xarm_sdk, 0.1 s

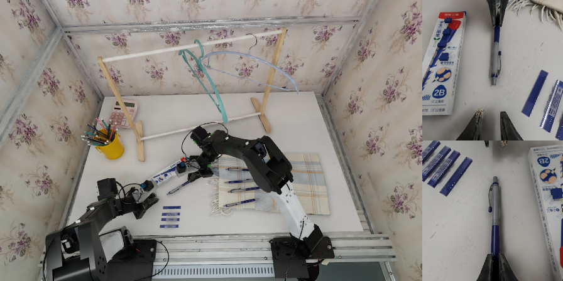R 265 92 23, -37 55 -75, 86 51 -5, 8. L 185 230 29, 43 -65 -63, -83 -56 1, 21. Camera -129 -7 923, 54 1 -84, -1 -100 -2
right.set_servo_cartesian([264.8, 92.2, 22.8, -176.3, -41.4, 118.2])
right.set_gripper_position(77)
left.set_servo_cartesian([185.1, 230.2, 28.8, 178.8, -50.8, -55.2])
left.set_gripper_position(193)

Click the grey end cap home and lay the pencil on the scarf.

right.set_servo_cartesian([268.7, 97.1, 54.0, -178.7, -44.3, 118.7])
right.set_gripper_position(0)
left.set_servo_cartesian([183.5, 228.6, 31.7, 178.7, -51.2, -56.0])
left.set_gripper_position(203)
